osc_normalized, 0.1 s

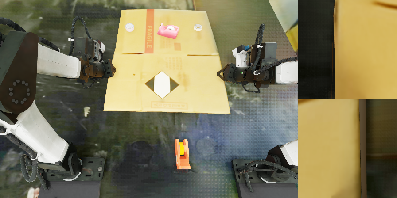R 386 -249 23, 56 31 -77, 1 -93 -36, 28. L 397 236 22, 57 -30 -76, -2 -93 36, 27. Camera -38 75 596, 46 -1 -89, 1 -100 2

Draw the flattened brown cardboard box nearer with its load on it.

[-0.072, -0.006, 0.002, 0.003, -0.001, -0.008, 0.45, -0.062, 0.003, 0.000, -0.005, 0.003, -0.006, 0.45]
